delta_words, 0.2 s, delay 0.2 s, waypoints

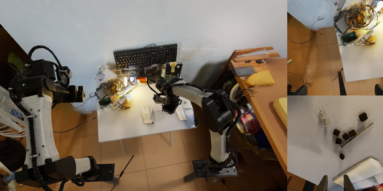R 147 801 422, 11 99 -4, 54 -3 84, 24. L -330 547 370, 0 88 47, 100 -2 4, 94. Camera 848, -2 83 56, 100 2 0

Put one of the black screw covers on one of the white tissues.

R left 10 up 4 away 22 tipaway 2 cw 5 tipleft 6 open 1 L right 0
